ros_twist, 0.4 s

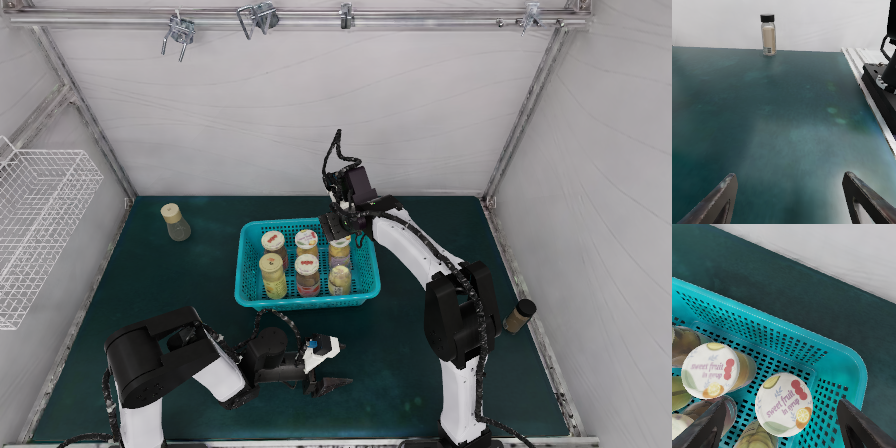R 486 -72 185, 58 29 -77, 45 -89 0, 78. L 177 -78 72, 14 -95 -27, -99 -14 1, 72. Camera -127 -50 895, 65 -2 -76, -1 -100 1

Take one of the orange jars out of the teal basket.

right_twist: {linear: {x: 0.003, y: 0.000, z: -0.065}, angular: {x: 0.02, y: -0.05, z: 0.08}}
right_gripper: {position: 0.079}
left_twist: {linear: {x: 0.000, y: 0.000, z: 0.000}, angular: {x: 0.00, y: 0.00, z: 0.00}}
left_gripper: {position: 0.072}
